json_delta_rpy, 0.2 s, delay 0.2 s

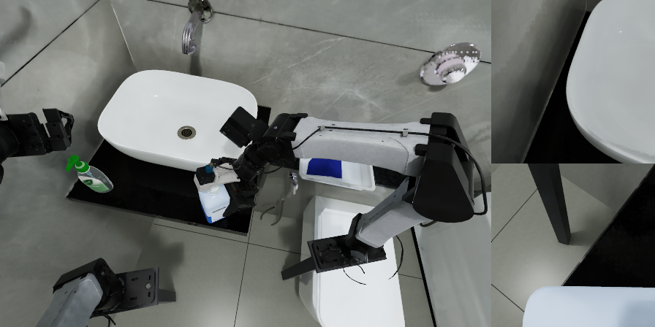R 161 34 127, -24 60 -77, 95 30 -6, 95. L 275 346 312, 84 -3 -54, -4 -100 0, 95. Camera -61 52 651, 50 -16 -85, -17 -98 9

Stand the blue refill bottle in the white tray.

{"right": {"position": {"x": 0.0, "y": 0.5, "z": -0.9}, "rotation": {"roll": 0.0, "pitch": -0.1, "yaw": 0.0}}}
